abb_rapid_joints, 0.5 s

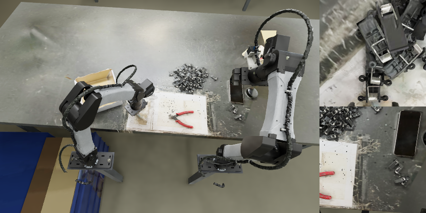R joints -12 78 98 -84 -6 -12, 276 -353 308, 45 2 -89, 2 -100 -1, 93. L joints -41 106 66 -49 -9 -85, 263 115 33, 13 9 -99, 70 -72 2, 35. Camera -173 -4 872, 49 -1 -87, 2 -100 2
T_ROB_R: MoveAbsJ [-12.5,77.6,97.9,-84.4,-6.5,-12.3], vmax, fine, tool0;
T_ROB_R: g_MoveTo 93.2;
T_ROB_L: MoveAbsJ [-41.3,105.6,66.3,-48.7,-8.8,-85.3], vmax, fine, tool0;
T_ROB_L: g_MoveTo 34.9;

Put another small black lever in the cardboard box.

T_ROB_L: MoveAbsJ [-41.7,108.5,65.6,-46.6,-9.9,-84.6], vmax, fine, tool0;
T_ROB_L: g_MoveTo 35.1;
